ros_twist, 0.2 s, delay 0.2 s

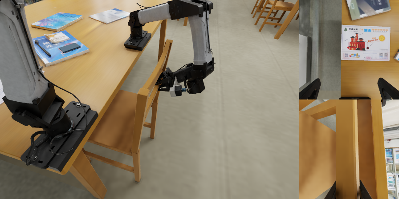R -180 -51 -69, 80 50 -32, 38 -1 92, 30. L 272 358 310, 45 0 -89, 2 -100 1, 95. Camera -289 466 391, 17 -67 -72, -96 -28 3

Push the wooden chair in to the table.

right_twist: {linear: {x: 0.031, y: -0.006, z: -0.002}, angular: {x: -0.02, y: -0.02, z: -0.04}}
right_gripper: {position: 0.020}
left_twist: {linear: {x: 0.000, y: 0.000, z: 0.000}, angular: {x: 0.00, y: 0.00, z: 0.00}}
left_gripper: {position: 0.095}
